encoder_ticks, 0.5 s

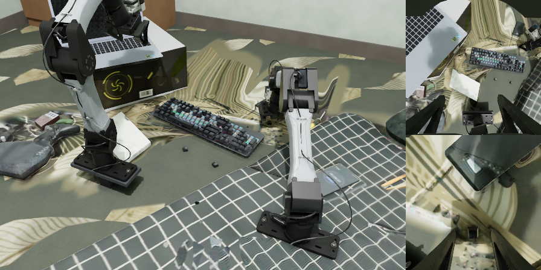R joints 22 151 121 -41 -3 -9, 527 -80 14, 28 17 -95, 51 -86 -1, 61. L joints 13 78 99 -85 7 11, 278 342 372, 45 -2 -89, 0 -100 3, 92. Camera -584 -310 822, 71 33 -62, 42 -91 0
2293,3768,3427,1579,2013,1950,61,2194,2939,3173,1084,2129,2171,92

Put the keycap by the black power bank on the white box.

2294,3773,3434,1574,2015,1958,21,2194,2939,3173,1084,2129,2171,92
